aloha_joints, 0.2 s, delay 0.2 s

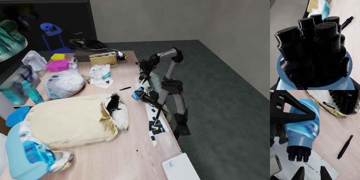R joints 17 77 71 -56 -2 -38, 308 -125 189, 43 18 -89, 77 -59 25, 26. L joints -38 115 32 80 5 65, 353 -65 103, 72 -69 -7, -33 -26 -91, 83. Camera 461 783 954, -7 -73 -68, -100 9 0
[-0.666, 2.000, 0.551, 1.390, 0.080, 1.128, 0.90, 0.296, 1.341, 1.233, -0.972, -0.033, -0.663, 0.29]

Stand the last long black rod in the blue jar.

[-0.666, 1.998, 0.549, 1.415, 0.080, 1.123, 0.46, 0.095, 1.261, 1.142, -0.895, -0.155, -0.667, 0.29]
